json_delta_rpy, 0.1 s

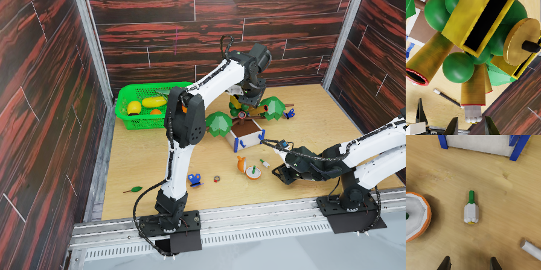R 158 -106 36, 66 34 -68, 46 -89 0, 36. L 307 -35 247, 34 -39 -85, 70 -50 51, 29. Camera -462 256 835, 72 -9 -68, -12 -99 0

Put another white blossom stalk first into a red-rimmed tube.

{"right": {"position": {"x": 0.6, "y": 0.2, "z": -0.2}, "rotation": {"roll": -0.1, "pitch": -0.1, "yaw": 0.0}}, "left": {"position": {"x": -0.6, "y": 0.0, "z": 0.0}, "grip": 0.32}}
